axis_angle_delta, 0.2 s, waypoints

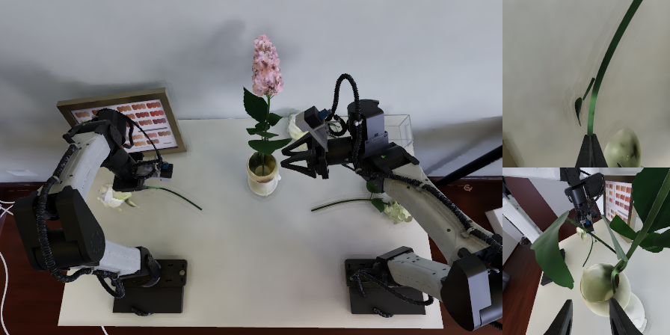R 246 -52 234, -1 96 -27, 89 -12 -45, 35. L 229 337 72, -18 -8 -98, -98 -4 19, 1. Camera -4 -2 910, 32 4 -95, 0 -100 -4

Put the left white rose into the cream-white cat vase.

right rotation: 0.73 -0.54 0.41 0.1; gripper: 3.6
left position: 0.6 -2.2 4.6; rotation: 0.52 -0.79 -0.33 10.7; gripper: 0.0
